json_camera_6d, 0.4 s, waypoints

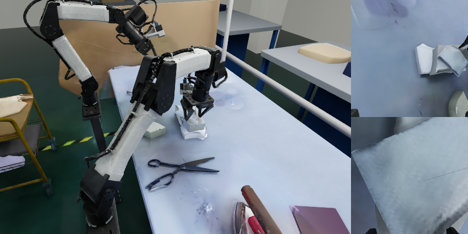R 70 -4 843, -18 76 62, 86 -19 48, 62. L -89 -265 967, 70 70 17, 4 21 -98, 94. Camera 570, 0 -81 -59
{"right": {"position": [0.070, -0.004, 0.843], "rotation": [-0.486, -0.620, 0.616, 0.856, -0.194, 0.480], "gripper": 0.062}, "left": {"position": [-0.089, -0.265, 0.967], "rotation": [0.717, -0.686, -0.120, 0.035, 0.208, -0.978], "gripper": 0.094}}

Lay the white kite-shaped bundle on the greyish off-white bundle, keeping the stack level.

{"right": {"position": [0.070, -0.006, 0.842], "rotation": [-0.486, -0.626, 0.610, 0.856, -0.198, 0.478], "gripper": 0.062}, "left": {"position": [-0.089, -0.265, 0.967], "rotation": [0.719, -0.684, -0.125, 0.031, 0.211, -0.977], "gripper": 0.094}}
